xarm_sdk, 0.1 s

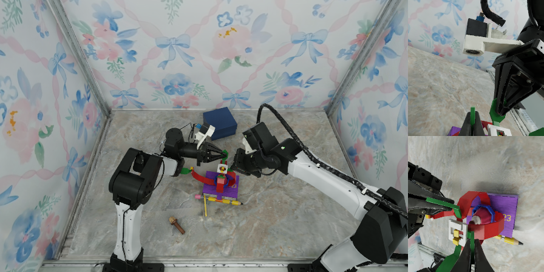R 301 -30 175, 29 48 -83, -12 -84 -53, 3. L 354 3 176, -17 -98 3, -90 17 41, 4. Camera -119 70 881, 62 0 -78, 0 -100 0
right.set_servo_cartesian([301.0, -30.4, 174.7, -147.6, -10.5, -14.9])
right.set_gripper_position(31)
left.set_servo_cartesian([354.2, 2.9, 175.6, 86.0, -65.9, -6.3])
left.set_gripper_position(33)

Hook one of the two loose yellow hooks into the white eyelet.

right.set_servo_cartesian([300.3, -32.0, 182.1, -150.2, -10.7, -15.0])
right.set_gripper_position(0)
left.set_servo_cartesian([353.9, 2.9, 175.9, 86.0, -66.0, -6.4])
left.set_gripper_position(0)
